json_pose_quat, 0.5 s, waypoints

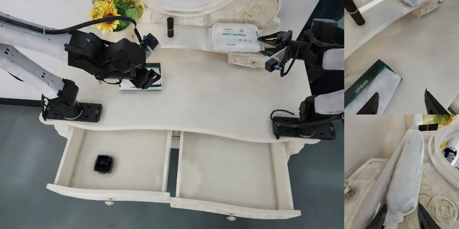R 264 -252 275, 47 82 -32, 19 26 95, 40. L 97 121 297, 53 -50 -68, -68 -73 0, 62. Camera -384 0 908, 47 6 -88, 9 -100 -1
{"right": {"position": [0.264, -0.252, 0.275], "rotation": [0.140, 0.225, 0.781, 0.566], "gripper": 0.040}, "left": {"position": [0.097, 0.121, 0.297], "rotation": [0.146, 0.853, -0.338, 0.369], "gripper": 0.062}}

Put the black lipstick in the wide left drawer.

{"right": {"position": [0.267, -0.253, 0.272], "rotation": [0.141, 0.231, 0.784, 0.559], "gripper": 0.023}, "left": {"position": [0.191, 0.112, 0.299], "rotation": [0.105, 0.822, -0.222, 0.514], "gripper": 0.056}}
